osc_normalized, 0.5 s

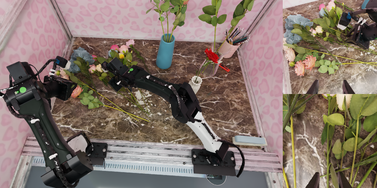R 339 201 88, 33 46 -83, 81 -59 0, 28. L 208 334 280, 66 -23 -72, -34 -94 0, 36. Camera -122 28 871, 46 3 -89, 6 -100 0

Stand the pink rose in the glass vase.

[0.013, 0.024, -0.066, 0.000, 0.000, 0.000, 0.41, -0.006, 0.002, 0.000, 0.000, -0.007, 0.004, 0.20]
